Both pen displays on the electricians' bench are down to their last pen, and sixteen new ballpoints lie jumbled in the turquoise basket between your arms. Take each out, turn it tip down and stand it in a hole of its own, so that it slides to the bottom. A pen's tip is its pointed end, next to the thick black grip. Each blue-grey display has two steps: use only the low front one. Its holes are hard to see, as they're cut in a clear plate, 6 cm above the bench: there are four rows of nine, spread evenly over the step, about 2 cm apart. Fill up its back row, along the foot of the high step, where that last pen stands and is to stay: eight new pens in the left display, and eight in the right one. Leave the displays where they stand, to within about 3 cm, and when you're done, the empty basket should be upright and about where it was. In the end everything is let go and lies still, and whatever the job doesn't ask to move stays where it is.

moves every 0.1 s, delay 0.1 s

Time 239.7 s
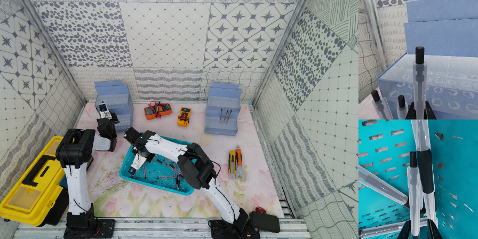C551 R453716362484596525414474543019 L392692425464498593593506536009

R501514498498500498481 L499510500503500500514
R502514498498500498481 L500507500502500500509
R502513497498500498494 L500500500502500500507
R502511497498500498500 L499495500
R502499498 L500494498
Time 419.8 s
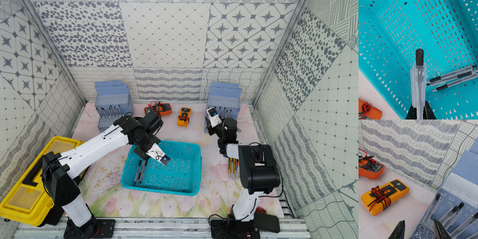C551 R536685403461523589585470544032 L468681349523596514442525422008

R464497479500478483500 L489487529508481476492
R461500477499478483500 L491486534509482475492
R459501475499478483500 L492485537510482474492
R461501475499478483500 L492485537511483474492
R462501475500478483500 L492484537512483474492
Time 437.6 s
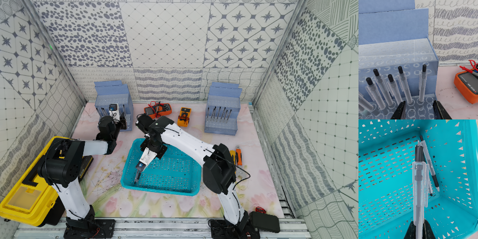C551 R467688348468595501418471550008 L416688415499521598600506499033

R519469525505521527493
R523472527506521527493
R524471528507520528493
R510471523507514523493
R511470524508513523493
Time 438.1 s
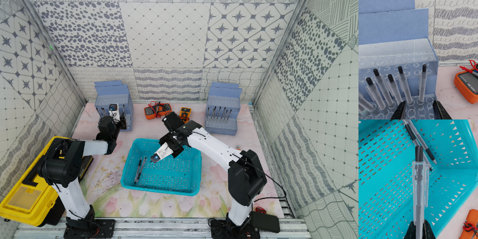C551 R482687354451586514442456569008 L416688415499521598600506499033

R514471525508514524493
R513475517507511520493
R518472523508513521493
R519470525509514523493
R514473518507511519493
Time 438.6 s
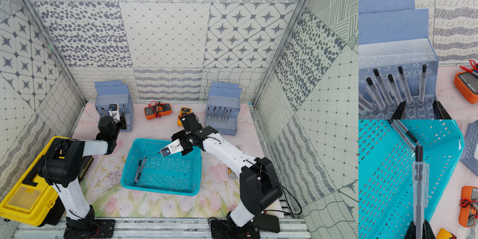C551 R491687360440576526464445576008 L416688415499521598600506499033

R520471523508513520493
R520469525509513522493
R516472518509510519493
R521470522509512520493 L502499497497500501500
R522468524510513521493 L503499495494500502500
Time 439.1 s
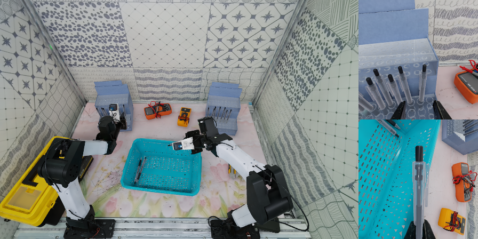C551 R502687366435565539488440579008 L416688415499522598600506499033

R517470519510510518493 L503498495494500502500
R522469522510512519493 L506492489491499503500
R523468523511513520493 L508488485489498505500
R518469519510510518493 L507487487490498504500
R524468522511512518493 L508487482488498505500
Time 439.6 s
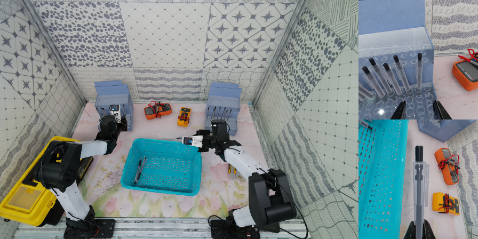C551 R514688372435554553513439578008 L419689410498533594600509498033

R526466524512513519493 L508490477485497506500
R521469519511511516493 L507492479487497505500
R525469521511512517493 L509490475487497506500
R527468523511513518493 L509492470485496506500
R522472519510510516493 L506493474487496505500
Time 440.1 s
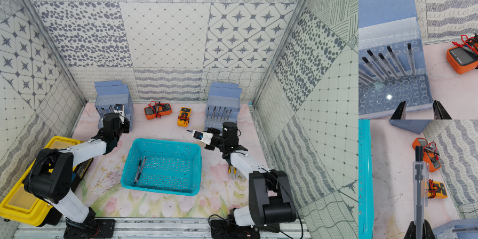C551 R524685378437540567537440571008 L423688402495547588599516497033

R527475521510512516493 L508491471487496505500
R529475522510513517493 L507492467485494505500
R525475518510511514493 L505493472487495504500
R529474520510513515493 L506492469486495505500
R531472522511514517493 L505494465485494506500
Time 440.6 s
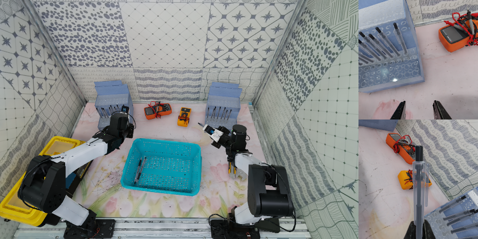C551 R535685384444529578557446562008 L428686392490560579598521496033

R527475519510512514493 L503494470488495505500
R532476520510514514493 L506493466487495505500
R534473521510516515493 L504493463485494506500
R530474518510514513493 L502492470488494506500
R534475519510516514493 L504494465486495506500
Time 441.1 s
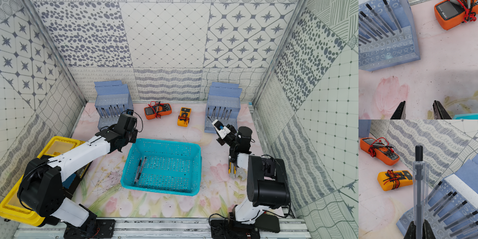C551 R547685391455520587576457549008 L434685381486571569596526493033

R537473520511517515493 L502498460483494508500
R532475517510515512493 L501498467486494507500
R535473518510517513493 L503500465485494508500
R536469520511518515493 L501504460482494510500
R540470522512521517493 L505504454480494511500
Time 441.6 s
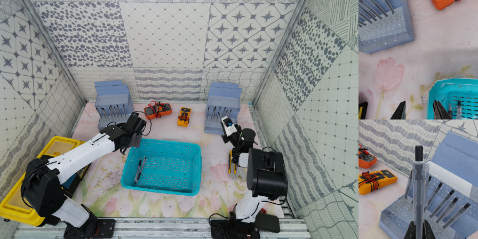C551 R557686396468513594589470534008 L439685370480580556595530492033

R543469523512523518493 L507503450479494511500
R539467520513524519493 L504507448478493512500
R536465518513524518493 L501511449478493512500
R527465513513519514493 L496509460482494510500
R522467511513517513493 L495509464483494509500
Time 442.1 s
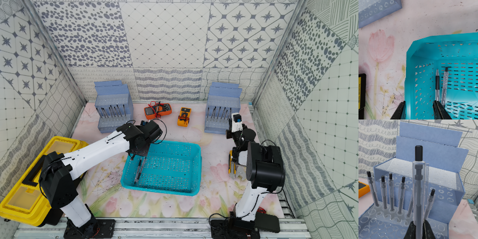C551 R569687401492508599599488509008 L446688355471588538592536487033

R517470510512516512493 L496508468484495508500
R515472510512516512493 L499508469485496508500
R513472508512512508493 L497505475488497507500
R512473509512511507493 L495504478488497507500
R511474509512510506493 L495502481489497507500
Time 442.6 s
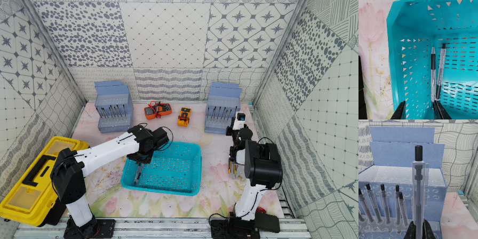C551 R573687404506507600600500494008 L447692348466591525591539486033

R509474509511509506493 L496503482489498507500
R507474508511508505493 L495503482489498507500
R508474508511508504493 L494502483489498507500
R507476509511506503493 L494501484489498507500
R506478509511505502493 L494501484489498507500
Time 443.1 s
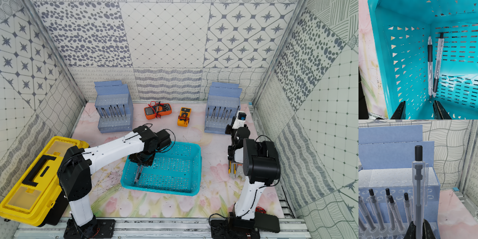C551 R574689406513507599599505486008 L449695345463591517590540484033

R505477508511504501493 L494500484490498507500
R504474507511503501493 L493498485492499507500
R503470506511502501493 L492496487493499506500
R503469505512502500493 L492494489494499506500
R502470504511502500493 L491494490495499506500
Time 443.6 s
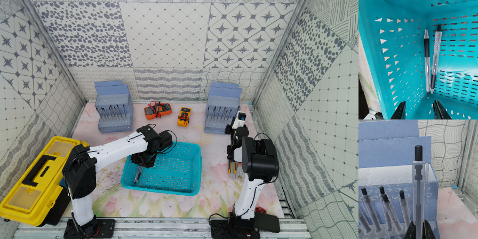C551 R575690407515507599599506485008 L449697343462592512590540483033

R502471504511502500493 L491494490495499506500
R502471504511502500493 L491495490495499506500
R502474503510501500493 L492495491496500505500
R502481502507501500493 L493496492496500504500
R501489500504501500493 L494497494497500503500
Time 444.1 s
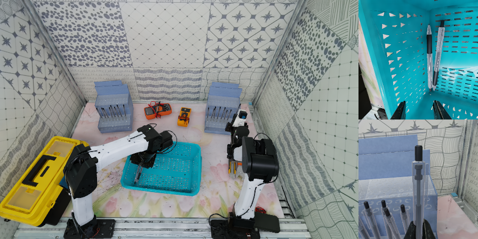C551 R575684408516499599598507484008 L448696342459591509589542482033

R501494500 L496498497
R500497500 L498499499
hold
hold
hold
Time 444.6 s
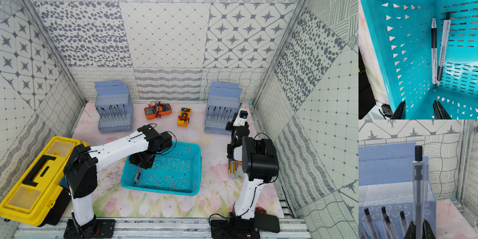C551 R575683408517497598598507483008 L447695341457590507588544481033

R502499502 L502501503501501497483
R504499504499499500493 L503501506501501494483
R507501512499498499493 L505505510501502487491
R508504519497496499493 L507508514502504482500
R509510521496496499493 L505520513502504483500
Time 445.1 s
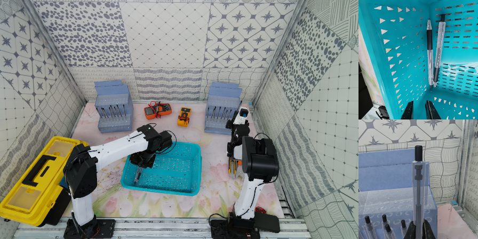C551 R576678411516493598599507484008 L448698342463593506591538481016

R507520519493496499493 L507530512504504486500
R503526516491496500493 L509535510504504489500
R501530513491497500493 L509537509504503491500
R502531510492497500493 L508535510504502493500
R500533506493498499493 L507531510504502494500
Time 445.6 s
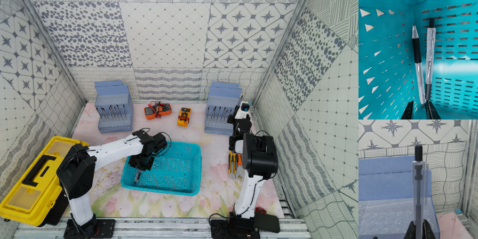C551 R578679418513494599599507487008 L448710342472596507593529479016

R498533504493498499493 L505528509503502496500
R496525502495499499493 L504519508503502497500
R494517502497499499493 L503512507502501497500
R496512501 L502507506502501497500
R497511501 L500506504
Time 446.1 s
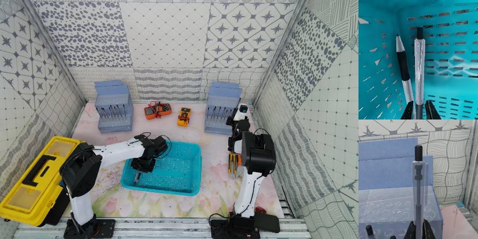C551 R577685418512497599599507488008 L450716344474596509594527479016

R499512501 L499505503
R500512500497500499493 L498505502
R500512500497500499493 L499509502
R500511500 L500512502
R500512500 L501512501
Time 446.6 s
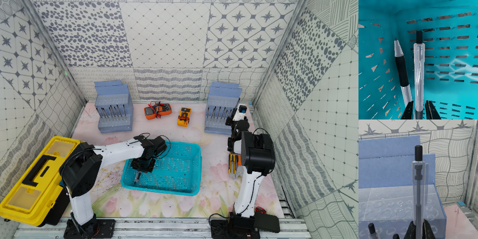C551 R576687418512498599599507488008 L449718344475596509594526479016

R500512500 L501511501
R500514500 L502507501
R500515500 L502504501
R500516500 L506503499
R500515500 L510502498
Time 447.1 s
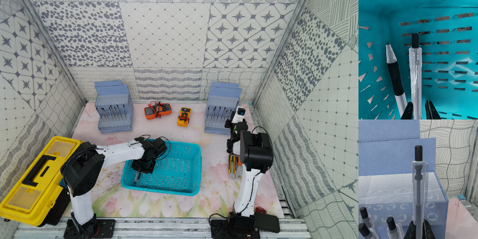C551 R577694419512501599599506488008 L449721345476597510594526479016

R499508499502500500514 L515501497
R499504499502500500510 L520501497
R499501499501500500508 L521500496
L518500496
R499499497 L512498497
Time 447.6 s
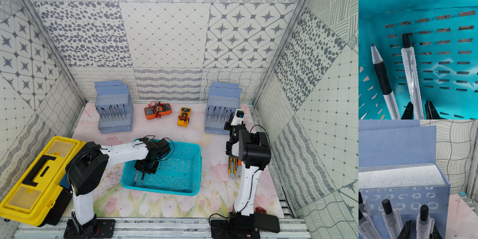C551 R576696419512500599599506488018 L454721344475596510594527477016

R499500495 L508496498
R498497484498500500500 L506493498
R497495473495500500500 L506490498
R496482466489500501500 L505484498500499500516
R497462467487500502500 L504479499500499500516
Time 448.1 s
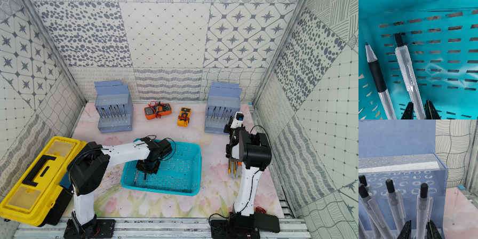C551 R575698412512506599599506487018 L455720344476597510594526478023

R498464478490500501500 L503482498500499500509
R499483484489500501500 L501486498
R499511487485500502500 L499490498
R500521489484500502500 L497494499
R500511490490500501500 L495497501
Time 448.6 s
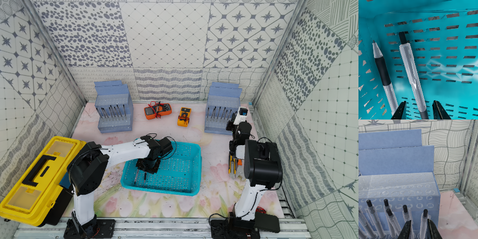C551 R574687408512514598599506487018 L455718344475596509594527477032

R500504492495500501500 L494498501
R500502493497500501500 L496497501
R500500494 L499496502503500498500
R500499494 L500495502503500498500
R499498495 L499501502503500498500
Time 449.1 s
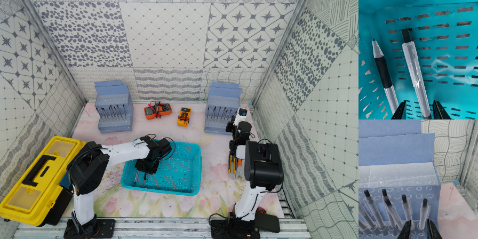C551 R574688406512518598599506487018 L453720343474596508594527478032

R499498497 L497507503503500498500
R499499498 L497506504503500498500
L497507504
L497507504
L497507503
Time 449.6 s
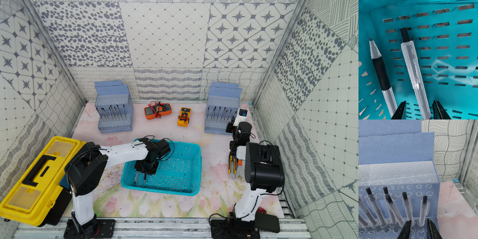C551 R574688405512519597599506487018 L453720343476597509594526478032

L496506503
L496507503
L496506503501499501468
L496506503501499501468
L496505502500500502488
L499504499499500501492
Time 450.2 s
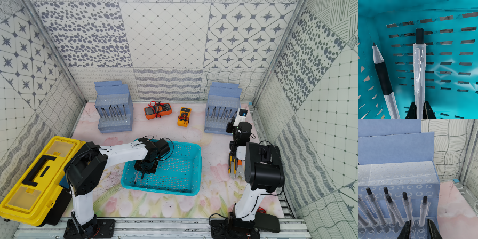C551 R574688405512519598599506487018 L453721344476597510594526479009

L499504499499500501492
L499504499499500501492
L499503499
L499501499
L499489499
L499477499
L499463499
L500452500
L501448500
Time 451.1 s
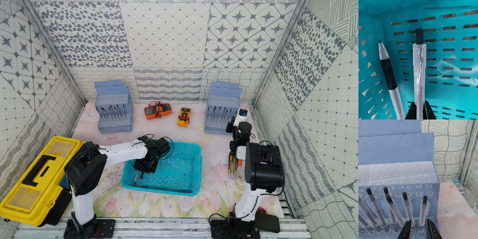C551 R574688405512519598599506487018 L452717345474596509594527478009

L499456498
L498459497
L498462496
L499462497
L500463498502500498492
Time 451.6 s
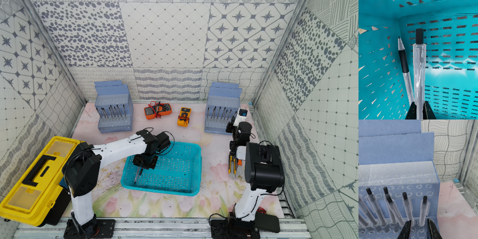C551 R574688405512519598599506487018 L452708345473596508594528478009

L500465498503500498492
L500467498503500498492
L500468498503500498492
L500470498503500497492
L500470499503500497492
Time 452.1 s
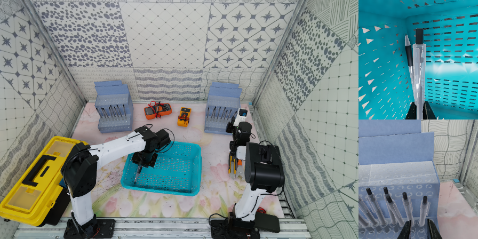C551 R574688405512519598599506487018 L452704345473596507593528478009

L500470499503500497492
L501472499503500497492
L501475498503500497492
L501477498503500497492
L501478499503500497492
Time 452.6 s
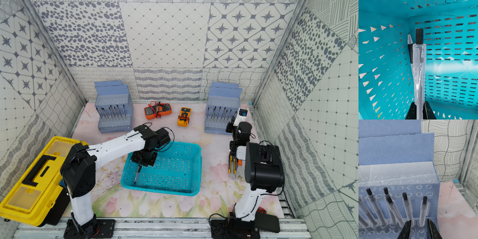C551 R574688405512518598599506487018 L452702345473596507593528478009

L501478499503500497492
L502478499503500497492
L501481499503500497492
L500488499
L500496498
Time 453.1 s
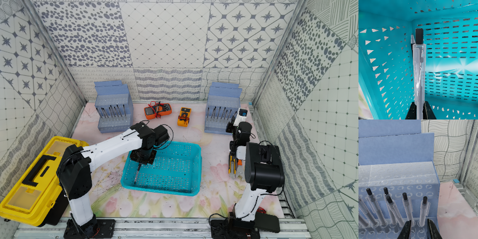C551 R574688405512518598599506487018 L452696345476597510594526479009

L501501499
L502502500
L502503500
L502503500
L502503500
L501503501
L501503501
L501503501
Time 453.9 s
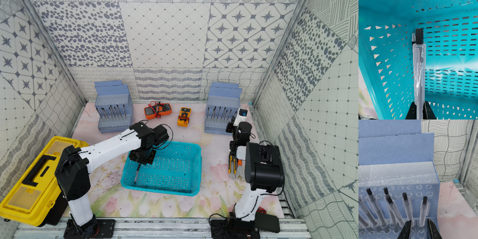C551 R574688405512518598599506487018 L452696344476596510594526479009

L501503501
L501502501
L501502501
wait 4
R499499500500497498500 L499494501503500499492
R498499500500495496500 L499489503506500499492
R495497498501490491500 L497474507512501498492
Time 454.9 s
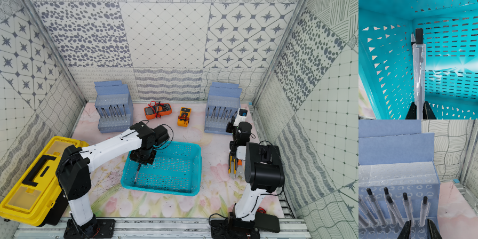C551 R573688406510518598599506488018 L452696345476596510594526479009

R493495497501487488500 L494460510518501497492
R492494496501487488500 L493456511520501496492
R487494495502486487515 L490451515521501495492
R483495493502485486515 L488452519521501496492
R482497492501485486508 L488454522521501497492
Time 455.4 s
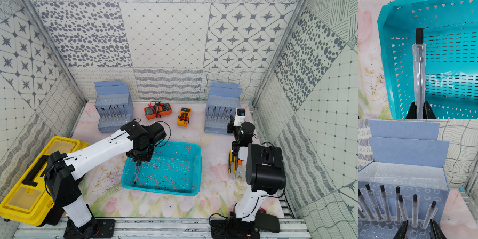C551 R570685404498516599600494503032 L451684348481594528595525483009

R477497490501484485500 L485454527523501497492
R472496488502483484500 L482454531525502497492
R475501489500485486500 L483461528522501498492
R468504487500484485500 L480468532524501498492
R461506484499482483500 L479477535525502498492
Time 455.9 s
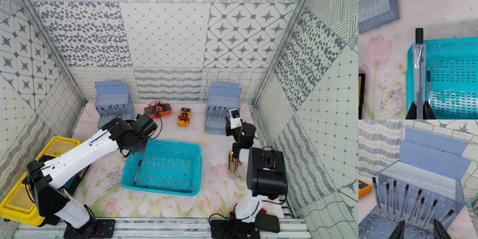C551 R563682401484513598595477519032 L448670357486586550597523487009

R465508486498485486500 L482484529520502499492
R464509485498484486500 L484483532523502498492
R463511484498484485500 L487483535525502496492
R466513484497486487500 L487487531523502497492
R462512482498485486500 L486482535525501496492
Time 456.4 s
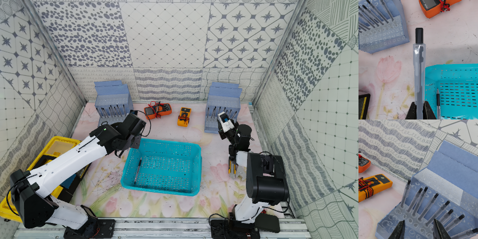C551 R549681396468516593584460536032 L441671366489575566597523491009

R462512482498485485500 L488479538528502495492
R466513483497486487500 L488480534525502495492
R464513482497485486500 L487478535527502495492
R463514481497485485500 L489475537529502494492
R467515482497486487500 L491476532526503494492
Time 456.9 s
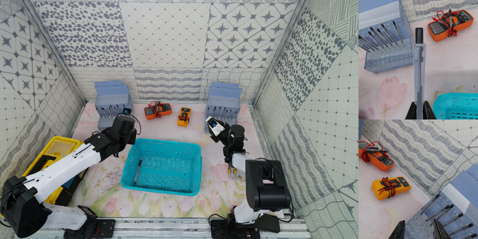C551 R535680390455520587570447548032 L435672377492558581598521495009

R464515481497485486500 L491474533528503494492
R464516480497485484500 L491471535530504493492
R468515483496487486500 L491473530527504494492
R465512482497486485500 L491472531528504494492
R465510484498485484500 L492472533530505494492
